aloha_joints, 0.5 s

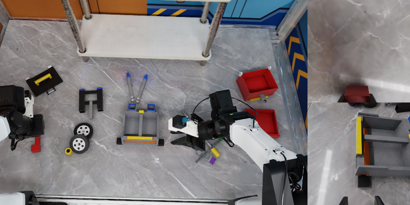R joints 12 85 42 -31 -52 -69, 229 -118 78, -1 80 -60, 100 -1 -2, 31. L joints 8 82 41 -34 -1 -2, 262 347 21, 24 6 -97, 18 -98 -1, 25. Camera -43 -40 890, 43 -1 -90, 2 -100 2
[0.147, 1.428, 0.708, -0.598, -0.023, -0.032, 0.26, 0.216, 1.482, 0.735, -0.547, -0.904, -1.211, 0.33]

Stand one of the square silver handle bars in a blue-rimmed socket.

[0.145, 1.435, 0.703, -0.581, -0.020, -0.029, 0.14, 0.216, 1.482, 0.735, -0.547, -0.904, -1.211, 0.33]
